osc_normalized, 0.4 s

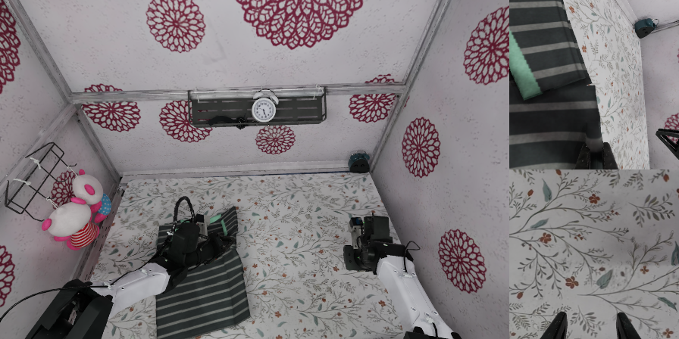R 292 -347 98, 40 0 -91, -1 -100 0, 40. L 358 39 113, 53 -69 -49, 0 -57 82, 11. Camera -61 -44 887, 69 -1 -72, -3 -100 -2

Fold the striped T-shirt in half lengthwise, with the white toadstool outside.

[0.000, 0.000, 0.000, 0.000, 0.000, 0.000, 0.13, 0.029, -0.335, 0.132, 0.100, 0.016, -0.013, 1.00]
